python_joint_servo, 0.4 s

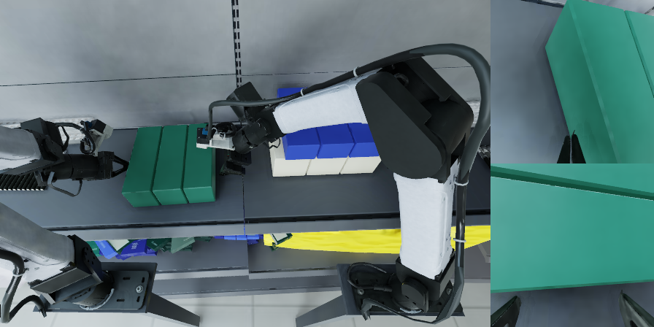R joints 43 120 78 -15 -19 -49, 329 74 43, 15 60 -79, 97 6 23, 91. L joints 27 92 36 -15 43 25, 300 336 38, 52 -50 -69, -22 -86 45, 0. Camera -83 2 571, 59 1 -80, 1 -100 -1
right.servo_j([0.752, 2.103, 1.360, -0.255, -0.335, -0.856])
right.gripper.move(0.091)
left.servo_j([0.475, 1.610, 0.626, -0.270, 0.754, 0.430])
left.gripper.move(0.000)

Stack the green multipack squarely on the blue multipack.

right.servo_j([0.760, 2.112, 1.376, -0.262, -0.333, -0.856])
right.gripper.move(0.092)
left.servo_j([0.462, 1.603, 0.611, -0.255, 0.750, 0.412])
